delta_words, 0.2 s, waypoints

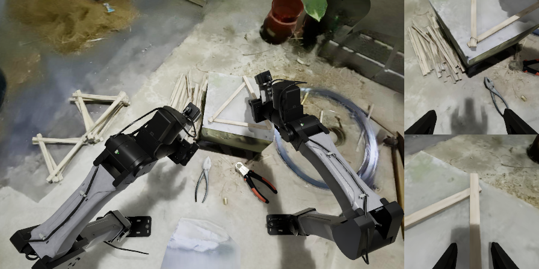R 182 701 340, -26 70 67, 94 1 35, 41. L -53 624 186, 35 85 40, 76 0 -65, 80. Camera 894, 0 95 30, 100 0 0

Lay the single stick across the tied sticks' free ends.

R right 3 up 8 near 7 tipnear 1 open 1 L right 0 open 1
